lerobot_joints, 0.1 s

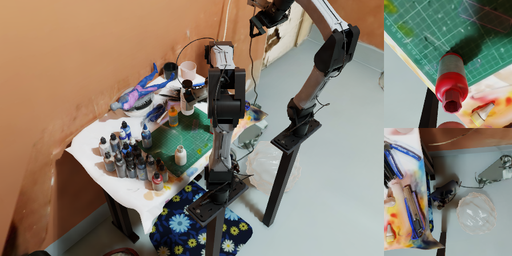R joints -13 77 97 -85 -6 -11, 269 -255 302, 44 0 -90, 0 -100 0, 92. L joints -42 93 77 -74 0 -103, 212 18 132, 1 0 -100, 87 -49 1, 21. Camera -404 688 1018, 50 -45 -74, -67 -74 0
{"right_j1.pos": -12.8, "right_j2.pos": 76.8, "right_j3.pos": 97.4, "right_j4.pos": -85.0, "right_j5.pos": -5.6, "right_j6.pos": -11.5, "right_grip.pos": 100, "left_j1.pos": -42.1, "left_j2.pos": 92.8, "left_j3.pos": 76.8, "left_j4.pos": -73.7, "left_j5.pos": 0.0, "left_j6.pos": -102.8, "left_grip.pos": 23}

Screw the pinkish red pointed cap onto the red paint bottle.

{"right_j1.pos": -12.8, "right_j2.pos": 76.8, "right_j3.pos": 97.4, "right_j4.pos": -85.0, "right_j5.pos": -5.6, "right_j6.pos": -11.5, "right_grip.pos": 100, "left_j1.pos": -41.9, "left_j2.pos": 93.5, "left_j3.pos": 76.3, "left_j4.pos": -73.1, "left_j5.pos": 0.5, "left_j6.pos": -104.2, "left_grip.pos": 10}
